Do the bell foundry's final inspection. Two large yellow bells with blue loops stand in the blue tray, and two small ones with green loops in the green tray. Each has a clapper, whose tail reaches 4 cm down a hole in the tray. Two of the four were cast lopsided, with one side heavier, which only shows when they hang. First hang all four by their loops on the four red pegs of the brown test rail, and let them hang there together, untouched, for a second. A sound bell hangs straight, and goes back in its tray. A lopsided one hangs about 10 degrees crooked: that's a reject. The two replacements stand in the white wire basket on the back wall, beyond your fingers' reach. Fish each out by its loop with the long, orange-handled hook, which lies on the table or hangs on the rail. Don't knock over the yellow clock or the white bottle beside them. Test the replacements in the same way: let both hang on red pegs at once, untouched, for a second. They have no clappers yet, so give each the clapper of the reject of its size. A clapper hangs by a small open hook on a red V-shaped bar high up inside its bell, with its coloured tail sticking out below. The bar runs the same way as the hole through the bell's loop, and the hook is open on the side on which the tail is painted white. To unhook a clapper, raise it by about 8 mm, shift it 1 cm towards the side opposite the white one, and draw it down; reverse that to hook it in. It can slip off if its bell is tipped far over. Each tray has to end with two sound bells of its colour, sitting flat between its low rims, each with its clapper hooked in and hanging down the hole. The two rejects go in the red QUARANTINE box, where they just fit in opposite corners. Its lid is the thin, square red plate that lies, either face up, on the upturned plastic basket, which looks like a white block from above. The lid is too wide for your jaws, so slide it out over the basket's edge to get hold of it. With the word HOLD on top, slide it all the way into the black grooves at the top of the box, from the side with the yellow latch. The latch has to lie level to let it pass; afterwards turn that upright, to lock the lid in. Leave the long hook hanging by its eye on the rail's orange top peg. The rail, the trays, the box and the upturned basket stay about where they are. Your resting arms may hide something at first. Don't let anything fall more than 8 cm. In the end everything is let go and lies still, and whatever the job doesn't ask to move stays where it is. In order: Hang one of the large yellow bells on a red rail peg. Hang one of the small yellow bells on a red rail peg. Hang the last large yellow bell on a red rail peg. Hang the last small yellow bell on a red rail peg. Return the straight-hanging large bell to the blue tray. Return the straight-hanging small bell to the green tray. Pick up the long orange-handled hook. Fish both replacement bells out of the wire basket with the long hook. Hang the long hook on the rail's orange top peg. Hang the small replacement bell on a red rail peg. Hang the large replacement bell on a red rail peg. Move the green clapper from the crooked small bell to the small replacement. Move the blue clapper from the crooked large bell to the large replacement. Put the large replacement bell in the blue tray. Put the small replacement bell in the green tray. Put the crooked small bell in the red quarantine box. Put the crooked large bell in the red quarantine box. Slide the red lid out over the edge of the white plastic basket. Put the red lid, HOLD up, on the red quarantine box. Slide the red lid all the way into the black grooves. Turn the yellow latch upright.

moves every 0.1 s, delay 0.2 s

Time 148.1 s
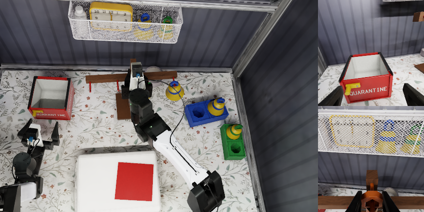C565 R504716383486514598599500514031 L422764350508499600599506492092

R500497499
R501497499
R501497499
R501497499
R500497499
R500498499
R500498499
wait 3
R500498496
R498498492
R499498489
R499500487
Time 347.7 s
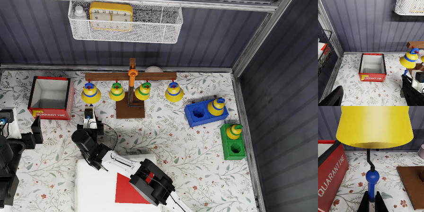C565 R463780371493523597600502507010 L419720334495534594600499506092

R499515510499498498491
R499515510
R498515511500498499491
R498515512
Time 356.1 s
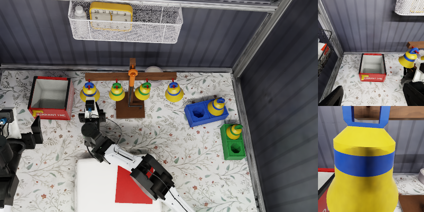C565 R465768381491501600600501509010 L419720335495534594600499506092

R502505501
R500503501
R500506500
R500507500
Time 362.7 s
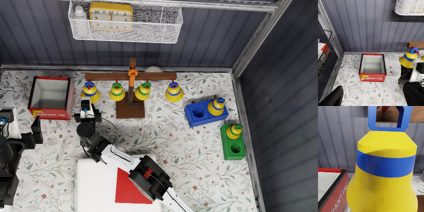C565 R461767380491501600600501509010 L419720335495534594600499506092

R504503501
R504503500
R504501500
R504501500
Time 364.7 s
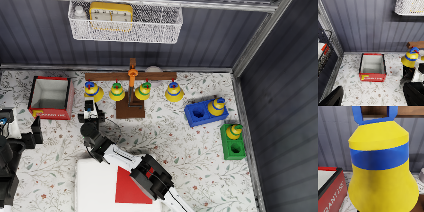C565 R464767381490501600600502510010 L419720335495534594600499506092

R500504500
R500504500
R500504500
R500504500
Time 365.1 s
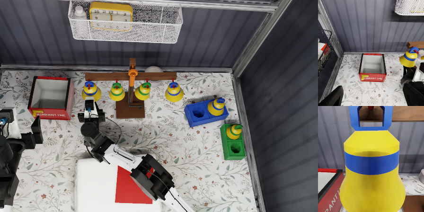C565 R464767381490501600600502510010 L419720335495534594600499506092

R500504500
R500504500
R500504500
R500504500
R500503500
R500503500
R500503500
R500503500
R500503500
R499503500
R499503500
R500503500
R499504500
R499505501
R499507501
R499508502
R499509502
R499510503
R499510503
R499509503
R499506503
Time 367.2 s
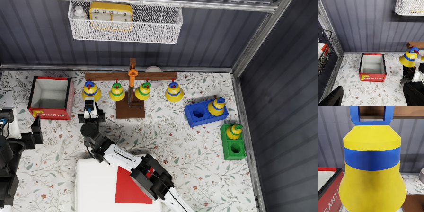C565 R464769381490502600600501510010 L419720335495534594600499506092

R499503503
R499502503
R499502503
R499502502
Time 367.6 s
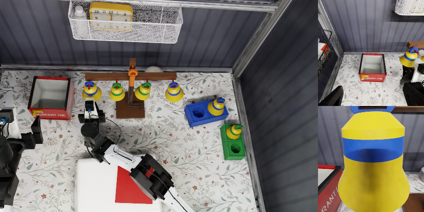C565 R464770381491502600600500509010 L419720335495534594600499506092

R499502501
hold
hold
hold
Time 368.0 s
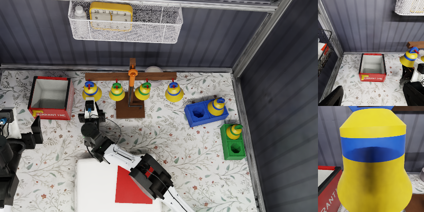C565 R464770382491501600600501509010 L419720335495534594600499506092

hold
R499501500500500500523
R499501500500500500523
R499501500500500500518
hold
R500497500
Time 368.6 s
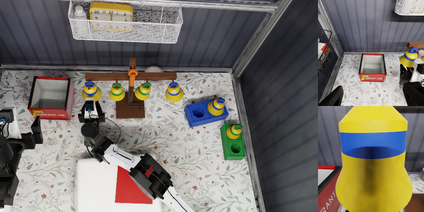C565 R464771382491502600600501509032 L419720335495534594600499506092

R500496500
R499496494499500500500
R498494489497500500500
R500494484495500500500
R500492479493500500500
R500484473491500501500
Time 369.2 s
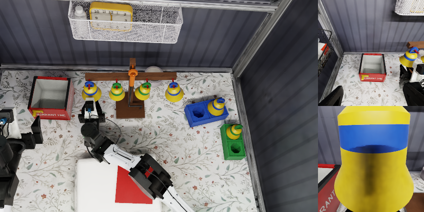C565 R464773381490504599600500510032 L419720335495534594600499506092

R501476469491501502500
R504473465489501503500
R506476463487502502500
R510470469487500500500
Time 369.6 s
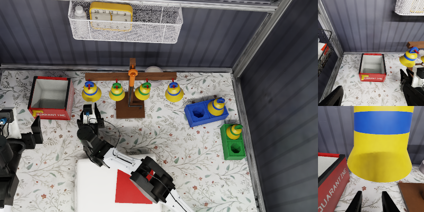C565 R463772373488514598599499512032 L419720335495534594600499506092

R514464477487498498500
R517450487488494496500
R517440493489489496500
R514442496490488496540
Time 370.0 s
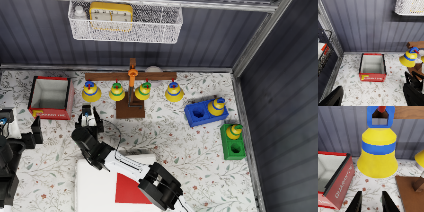C565 R464762366486525596599500515032 L419720335495534594600499506092

R512445499492489497540
R507465496495492497525
R504483493496494496505
R502495490497496496500
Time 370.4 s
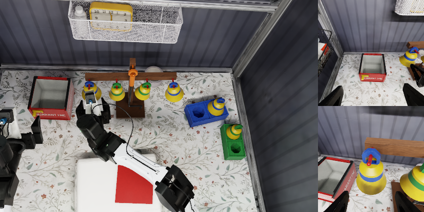C565 R467745368478532592597500523073 L419720335495534594600499506092

R502494492498498497500
R502491493
R502489494
R502487495
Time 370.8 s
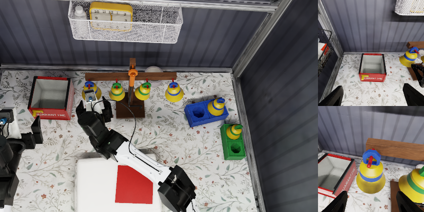C565 R467748367477536590596497526075 L419720335495534594600499506092

R501486495
R501488497
R500494498
hold
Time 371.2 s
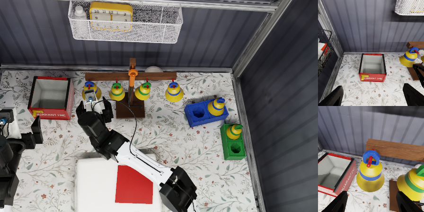C565 R468744366476535591596497527075 L419720335495534594600499506092

R500504501
R500504501
R500504501
R500504501
R500504501
R500504501
R500504501
R500504501
R500504501
R500504501
R500504501
R500504501
R500503501
R500503501
R497508512
R494513524500501501500
R492517535
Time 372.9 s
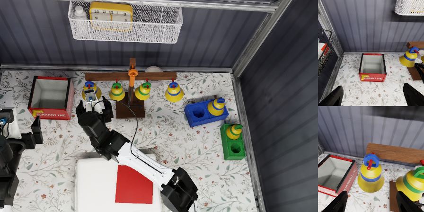C565 R467744366476535591596498527075 L419720335495534594600499506092

R493516539
R496509530
R495504525
R494502520
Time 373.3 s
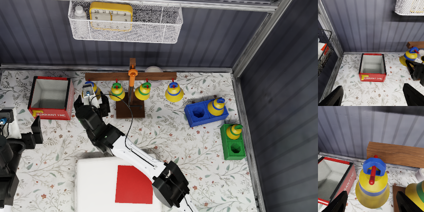C565 R465750377478534591597498524075 L419720335495534594600499506092

R492502516500497501500
R496505510
R498506504498498499500
R499503502
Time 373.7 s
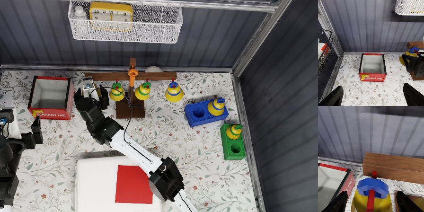C565 R463751382477533592597499524075 L419720335495534594600499506092

R499500503
R499499503
R499499503
R500500502
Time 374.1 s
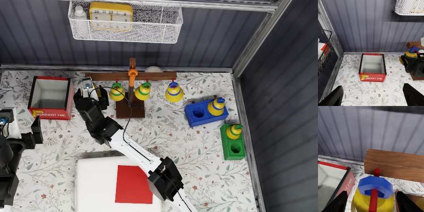C565 R463751382477534591597498525075 L419720335495534594600499506092

R500502501
R500502500500499500460
R499502500500499500460
R499502500500499500460
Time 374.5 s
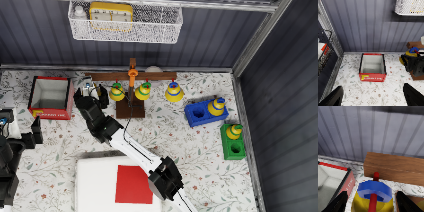C565 R463751383476534591597499526057 L419720335495534594600499506092

R499502499500500500460
R499501499500500500460
R500502500500500500460
R501497500
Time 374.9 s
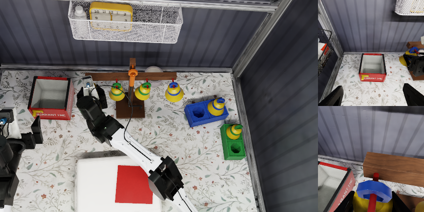C565 R463751383476534591597499526053 L419720335495534594600499506092

R500493500
R499492496
R498491494
R498491494
R499491492
R499491490
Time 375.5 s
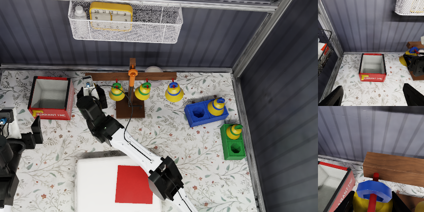C565 R463751383476535591597499526053 L419720335495534594600499506092

R499488490
R499485490
R499485490
R499485490
R499485490
